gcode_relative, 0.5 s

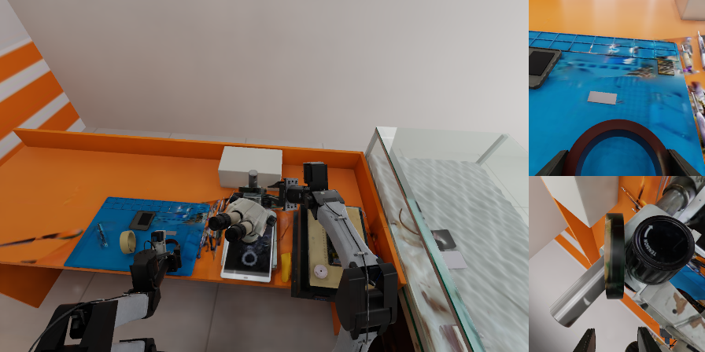R 471 -47 244, 42 75 -50, -73 -4 -68, 32. L 329 304 62, 88 12 -47, 13 -99 0, 73. Camera -42 -39 875, 68 2 -73, 7 -100 3

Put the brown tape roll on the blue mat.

T1 G91 G1 X0.0 Y0.0 Z0.0 A0.0 B0.0 C0.0 S31.0
T2 G91 G1 X0.6 Y0.3 Z0.0 A0.0 B0.0 C0.0 S43.8
